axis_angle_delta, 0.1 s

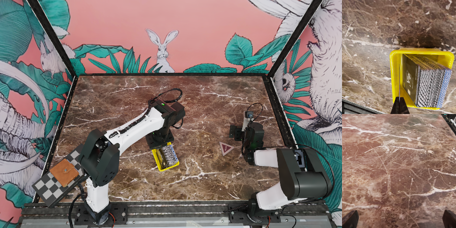R 379 -325 49, 86 -14 -50, -9 -99 11, 95. L 246 85 106, -7 13 -99, 35 -92 -15, 0. Camera -93 42 893, 54 -2 -84, -1 -100 1

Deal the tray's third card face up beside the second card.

right position: 0.0 0.0 0.0; rotation: 0.66 -0.67 -0.34 0.1
left position: 0.1 -0.1 0.2; rotation: 0.20 -0.58 -0.79 1.0
